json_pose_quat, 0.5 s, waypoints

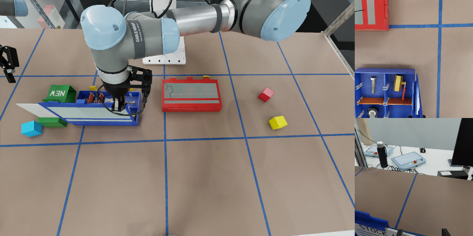R 466 -523 291, 77 17 -62, 22 -98 1, 55. L 520 -158 216, -1 -17 -98, 100 -4 0, 14. Camera 803 7 704, -41 7 -91, 5 100 5
{"right": {"position": [0.466, -0.523, 0.291], "rotation": [0.046, -0.894, -0.101, -0.435], "gripper": 0.055}, "left": {"position": [0.520, -0.158, 0.216], "rotation": [0.059, 0.718, 0.691, -0.065], "gripper": 0.014}}

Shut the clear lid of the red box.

{"right": {"position": [0.466, -0.522, 0.165], "rotation": [0.048, -0.894, -0.101, -0.435]}, "left": {"gripper": 0.000}}
